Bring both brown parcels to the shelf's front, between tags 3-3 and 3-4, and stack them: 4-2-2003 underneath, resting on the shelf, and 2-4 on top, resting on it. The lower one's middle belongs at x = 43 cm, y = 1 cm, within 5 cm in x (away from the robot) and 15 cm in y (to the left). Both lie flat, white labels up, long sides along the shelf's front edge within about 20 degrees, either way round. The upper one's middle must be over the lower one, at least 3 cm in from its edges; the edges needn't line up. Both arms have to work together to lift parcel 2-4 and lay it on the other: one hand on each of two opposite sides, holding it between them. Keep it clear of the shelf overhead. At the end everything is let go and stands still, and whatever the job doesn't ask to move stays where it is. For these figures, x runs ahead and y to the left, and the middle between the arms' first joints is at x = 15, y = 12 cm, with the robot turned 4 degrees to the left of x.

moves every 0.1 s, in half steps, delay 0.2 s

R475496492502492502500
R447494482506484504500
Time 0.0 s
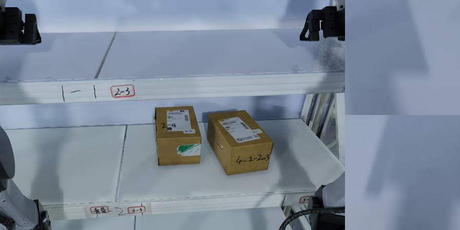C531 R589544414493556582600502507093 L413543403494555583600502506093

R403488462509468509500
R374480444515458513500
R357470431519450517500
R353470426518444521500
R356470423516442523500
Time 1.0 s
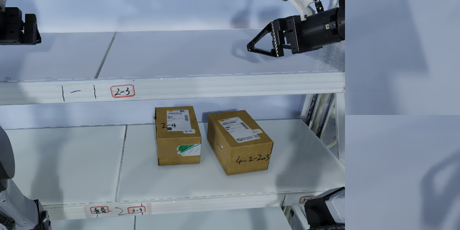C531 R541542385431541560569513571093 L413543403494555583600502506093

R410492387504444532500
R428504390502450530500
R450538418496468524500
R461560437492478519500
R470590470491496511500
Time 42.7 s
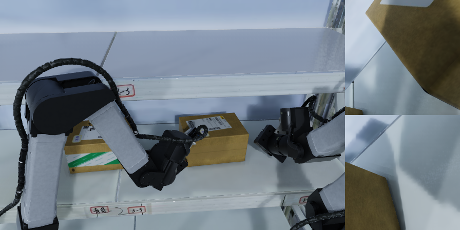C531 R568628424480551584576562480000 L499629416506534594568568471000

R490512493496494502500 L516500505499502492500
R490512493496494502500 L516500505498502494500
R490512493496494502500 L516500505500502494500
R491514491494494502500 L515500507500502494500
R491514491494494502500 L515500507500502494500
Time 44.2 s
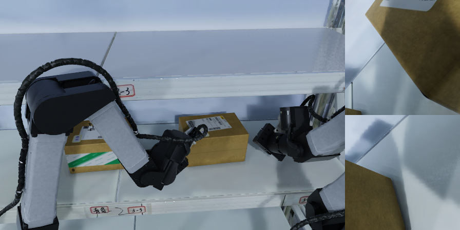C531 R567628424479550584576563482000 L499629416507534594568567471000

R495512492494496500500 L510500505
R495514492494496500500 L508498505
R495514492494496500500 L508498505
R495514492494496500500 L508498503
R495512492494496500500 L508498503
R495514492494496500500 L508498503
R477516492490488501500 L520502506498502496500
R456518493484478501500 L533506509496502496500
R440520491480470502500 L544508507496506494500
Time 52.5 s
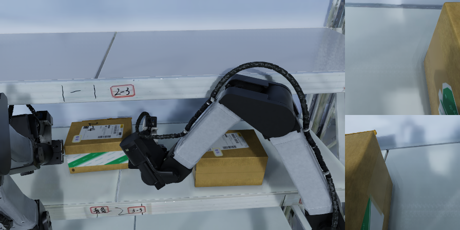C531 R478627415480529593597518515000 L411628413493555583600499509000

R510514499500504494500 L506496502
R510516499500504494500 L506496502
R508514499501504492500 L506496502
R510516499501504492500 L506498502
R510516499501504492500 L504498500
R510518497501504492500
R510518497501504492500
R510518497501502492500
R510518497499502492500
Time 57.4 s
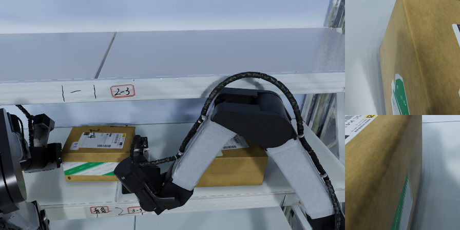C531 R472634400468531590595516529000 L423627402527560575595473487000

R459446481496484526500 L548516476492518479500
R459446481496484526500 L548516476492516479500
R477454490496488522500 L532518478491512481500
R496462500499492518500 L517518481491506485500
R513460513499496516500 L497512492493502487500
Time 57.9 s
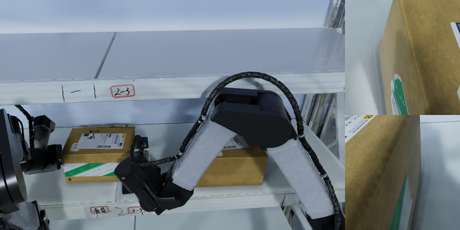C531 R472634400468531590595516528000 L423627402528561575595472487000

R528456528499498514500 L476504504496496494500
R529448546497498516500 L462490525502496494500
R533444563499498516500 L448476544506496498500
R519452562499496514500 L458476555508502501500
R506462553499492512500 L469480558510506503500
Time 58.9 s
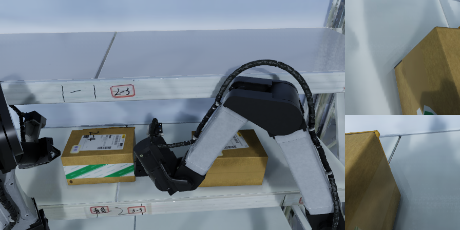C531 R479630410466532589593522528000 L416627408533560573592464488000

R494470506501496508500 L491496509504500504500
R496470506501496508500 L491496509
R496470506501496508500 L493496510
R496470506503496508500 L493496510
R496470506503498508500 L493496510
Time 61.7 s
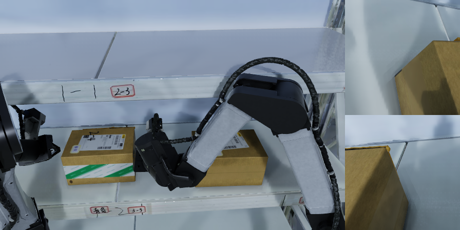C531 R477626411462529588592526530000 L417625410534556576591462487000

R464518493493494515500 L545510491497498458500
R461522485491490513500 L541508491497500458500
R458522479491488513500 L541506489497500458500
R456518475491486515500 L541506485495502458500
R450512470490482519500 L544504481495506456500
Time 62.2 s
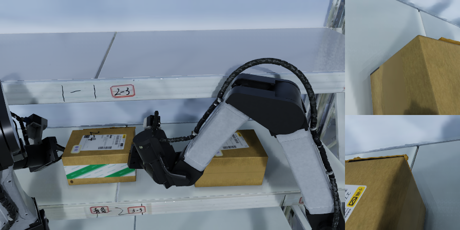C531 R473624411458527587588535532000 L422627409543547577581442490000

R442502465490480523500 L548500478496508452500
R435494459490474527500 L552496474496510448500
R433480459492474531500 L552488472498512448500
R433466459493474538500 L554482472498514448500
R435452461495474542500 L552472472502516450500
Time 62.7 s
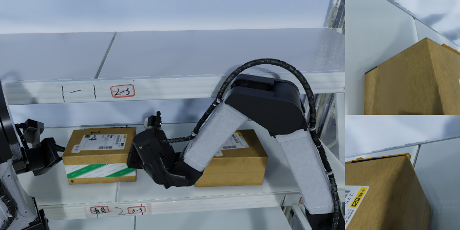C531 R473624411458527586587539531000 L423627410545541580572431494000

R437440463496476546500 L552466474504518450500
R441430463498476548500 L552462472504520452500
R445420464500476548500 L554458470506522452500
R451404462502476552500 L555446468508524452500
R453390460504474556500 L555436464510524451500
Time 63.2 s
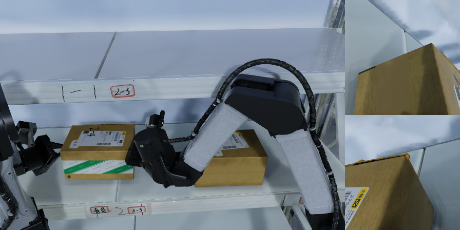C531 R472622411456523587583548530000 L421622410546530584559419496000

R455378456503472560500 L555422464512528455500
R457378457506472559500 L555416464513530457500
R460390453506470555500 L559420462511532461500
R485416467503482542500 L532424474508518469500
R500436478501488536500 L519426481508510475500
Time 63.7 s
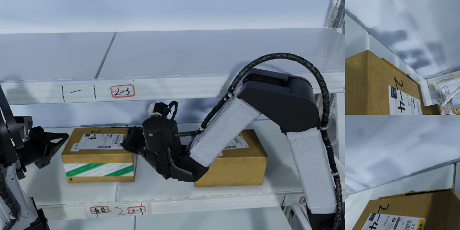C531 R469605408445507583566566537000 L426610408556512582540409486000

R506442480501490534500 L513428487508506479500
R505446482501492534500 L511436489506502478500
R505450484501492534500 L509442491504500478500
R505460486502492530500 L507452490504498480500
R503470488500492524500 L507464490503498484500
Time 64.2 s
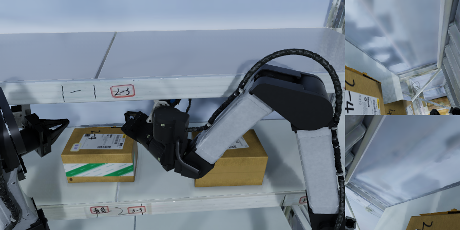C531 R470590406442490581546578543000 L429596406563498578524405479000

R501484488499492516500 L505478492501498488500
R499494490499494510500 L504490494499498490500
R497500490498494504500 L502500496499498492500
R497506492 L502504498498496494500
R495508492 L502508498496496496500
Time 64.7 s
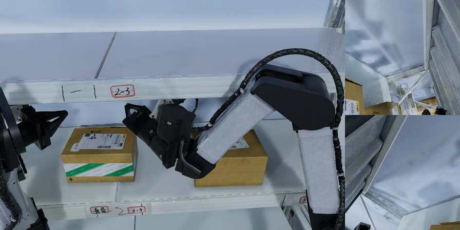C531 R470586405441483579537582544000 L430590405563494577519405476000

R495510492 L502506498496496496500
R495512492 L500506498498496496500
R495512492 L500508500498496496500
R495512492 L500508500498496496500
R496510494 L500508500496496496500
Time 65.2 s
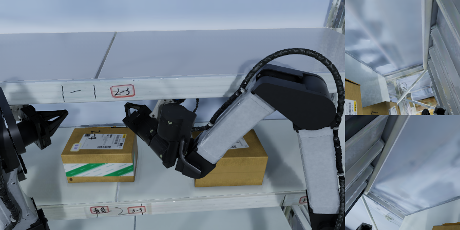C531 R470585405441483579536582544000 L430590405564493577519405476000

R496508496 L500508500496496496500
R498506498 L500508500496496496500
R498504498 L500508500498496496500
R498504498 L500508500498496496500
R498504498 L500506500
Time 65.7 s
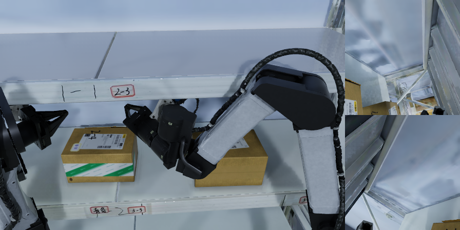C531 R470586405440483578535583544000 L430590405564493577519405476000

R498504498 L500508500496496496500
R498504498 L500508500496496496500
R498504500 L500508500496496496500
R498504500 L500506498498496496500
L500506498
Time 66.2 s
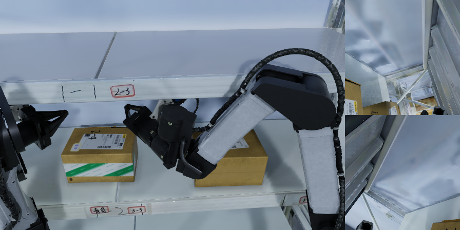C531 R470586405440484578535582544000 L430590405564493577518405477000

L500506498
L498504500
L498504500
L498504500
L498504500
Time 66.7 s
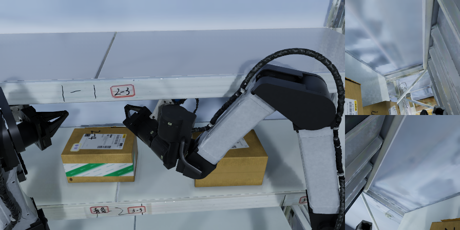C531 R470587405440484578536582544000 L430590405564493577518405476000

R509524509499506490500 L485518509494490496500
R519546519498512480500 L471530518490484493500
R535582535495520461500 L450554528483474491500
R547606544494526447500 L433574537475468490500
R549622544495524435500 L431592535471468492500
R543626539495520429500 L437602531468472496500
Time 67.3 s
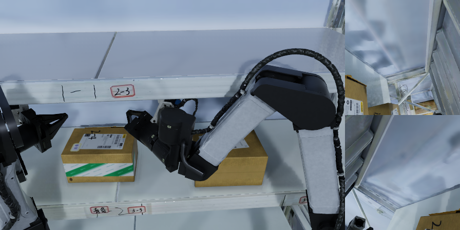C531 R472593405441491580544580542000 L428595407561496579517403482000

R530622526497510432500 L452604524470480498500
R519620517497504434500 L463600517472486500500
R513622511495502437500 L473594512474490502500
R511624509495500439500 L479588506474492502500
R509608509496498448500 L484574503478492504500
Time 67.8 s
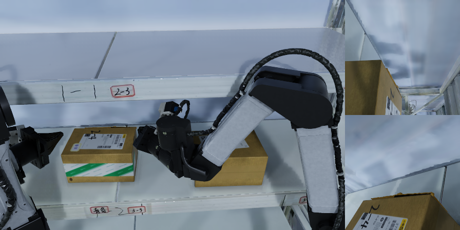C531 R477611410447514584573558536000 L419615411552511585512401505000

R509590509497498456500 L488566501480492502500
R507558511498500470500 L490546499486494503500
R503536512499500482500 L490530501492494503500
R501522512501502490500 L490514501496496504500
R499516514503502492500 L490510503
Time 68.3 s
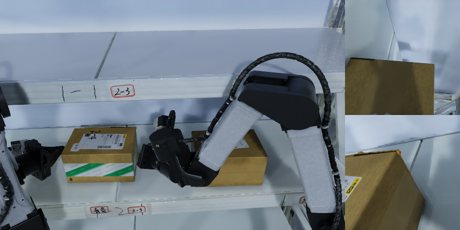C531 R478625409450529582583541537000 L419625411551520584512402516000

R499514514502502494500 L492508503
R499514514502504494500 L492508501
R499514514502504494500 L492508501
R499514514502504494500 L492508501
R499514514502504496500 L492508501
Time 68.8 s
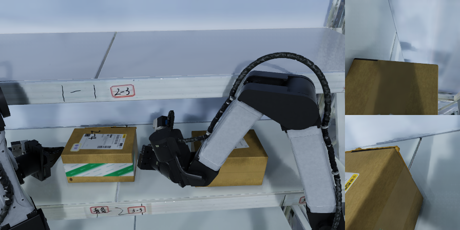C531 R478625409450529581584540537000 L418625411550521584513402516000

R499514514502504496500 L492508501
R499514514502504496500 L492506501
R499512514 L494506502
R499512514 L494506502
R501508512 L492506501
R501502512 L494506502
R499502510 L494506502
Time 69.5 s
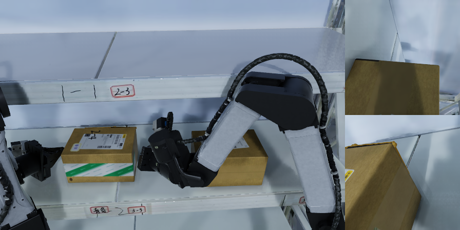C531 R478627409450530581584539537000 L418626411550521584513402516000

R499500510 L494506502
R499500510 L494504502
R499502510 L494504502
R499500510 L494504502
R499502510 L494504502
R499502510 L494504502
R499500510 L494504502
R499502510 L494504500
R499502510 L496502500
R499502510 L496502500
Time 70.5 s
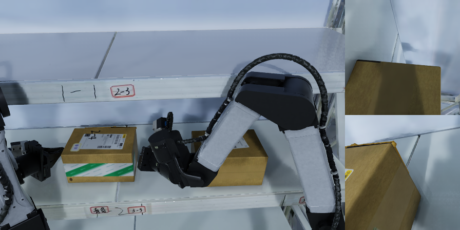C531 R478627409450530581584539537000 L418626411550521584513402517000

R499500510 L496502500
R487504515502502496500 L508504501498504500500
R472506520503500492500 L520506500496510502500
R461506515503496490500 L532506496496516500500
R457506507503490490500 L543504493496522500500
R461502489503484492500 L545498487498524496500
R458498477500480494500 L545492483500526494500
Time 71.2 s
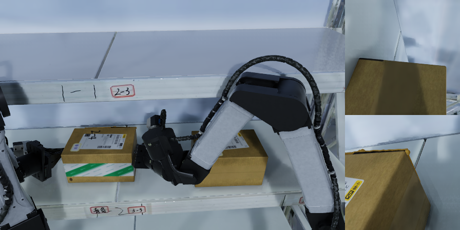C531 R473625412449529581584538539000 L420628411553524581514403519000

R452492466500476500500 L550490476501528490500
R443486459500470502500 L560488471499530486500
R434476451499466508500 L567486467499534482500
R424464444501460512500 L573484464500536480500
R424450446503462516500 L571476463504536478500
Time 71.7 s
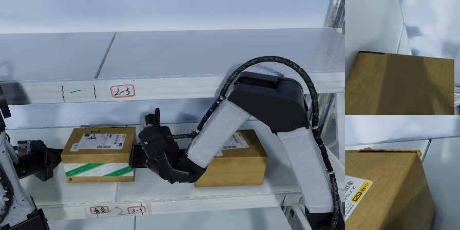C531 R472625412449530581585533541000 L421628411556526579517403519000

R424436446504462520500 L569470463506536476500
R424422446504462526500 L567460465508538477500
R426408448506462531500 L565452465510538475500
R428400446508460533500 L565442465514540473500
R428390442510458533500 L563436461514540471500
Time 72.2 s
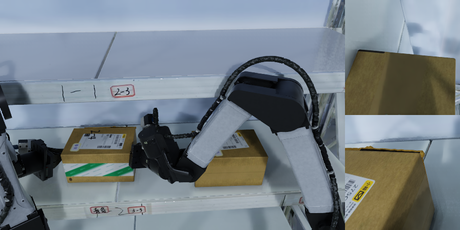C531 R471625412449530580585531543000 L422627412558526577519404519000

R428394444507458535500 L563446461510538471500
R430402444506460533500 L563456459508536473500
R432412445504462532500 L565468459506536472500
R432418445504462532500 L565474459504534472500
R432418445504462532500 L565474461506534472500
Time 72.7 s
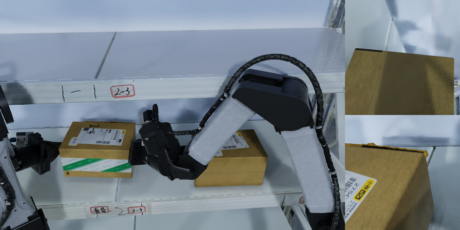C531 R471622412447528580584530545000 L421622412560523577519403515000

R432418445504462532500 L565472461506534472500
R432418445504462532500 L565472461506534472500
R432418445504462532500 L565474461504534472500
R432418445504462532500 L565474461504534472500
R434406443503462540500 L565462459506532470500
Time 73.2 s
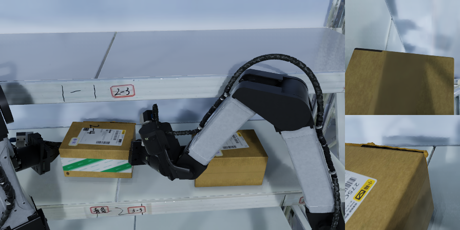C531 R471622412447528580584530545000 L421622412560523577519403514000

R436394441500462548500 L566450457506532468500
R439380437500460558500 L568436453509530467500
R441366437499460568500 L566428451509528467500
R442358439498460574500 L564428449509528467500
R442350439498460576500 L564430451508530469500
R448340442500460578500 L564432453506530470500
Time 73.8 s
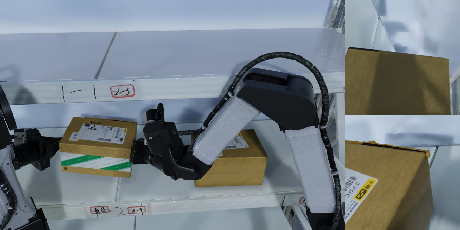C531 R472619410444526578580539545000 L423614410560516579513401510000

R452334442502458580500 L566432453506532474500
R460330443502456580500 L570432453508532479500
R466328441504454581500 L572434453508534481500
R483330440504450581500 L584438454507536483500
R496332442506448579500 L594440455507538485500
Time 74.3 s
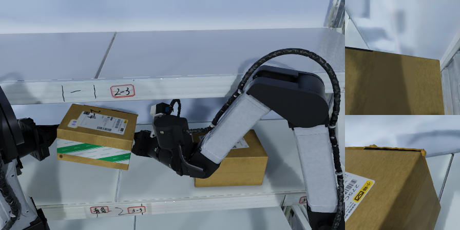C531 R473610409436515575567558546000 L424602409558504581503400503000

R520348443506446573500 L614448457507544487500
R537358443507442567500 L623458459505546486500
R551374440508442559500 L633474464501548484500
R555384436510440553500 L633482466499546486500
R559394434512440547500 L631490468499542486500
